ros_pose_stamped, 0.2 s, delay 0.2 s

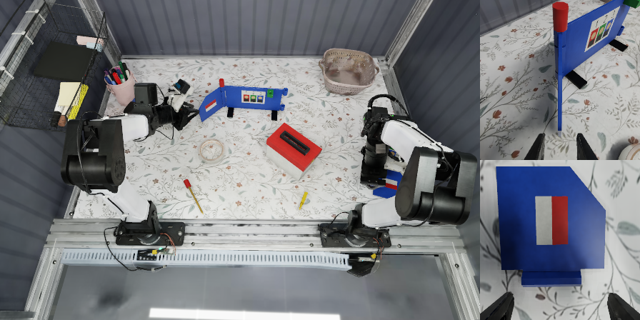R 178 -381 45, -11 -28 -95, -96 29 2, 79. L 395 198 99, 58 -63 -51, -73 -68 0, 26. Camera -196 23 840, 47 2 -88, 1 -100 -1
right_pose: {position: {x: 0.1785, y: -0.3810, z: 0.0449}, orientation: {x: 0.592, y: -0.791, z: 0.082, w: 0.130}}
right_gripper: {position: 0.0790}
left_pose: {position: {x: 0.3952, y: 0.1979, z: 0.0986}, orientation: {x: 0.797, y: -0.348, z: 0.451, w: 0.199}}
left_gripper: {position: 0.0255}

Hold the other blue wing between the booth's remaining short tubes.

right_pose: {position: {x: 0.1872, y: -0.3872, z: 0.0307}, orientation: {x: 0.596, y: -0.789, z: 0.092, w: 0.117}}
right_gripper: {position: 0.0795}
left_pose: {position: {x: 0.3952, y: 0.1978, z: 0.0987}, orientation: {x: 0.797, y: -0.348, z: 0.451, w: 0.200}}
left_gripper: {position: 0.0259}
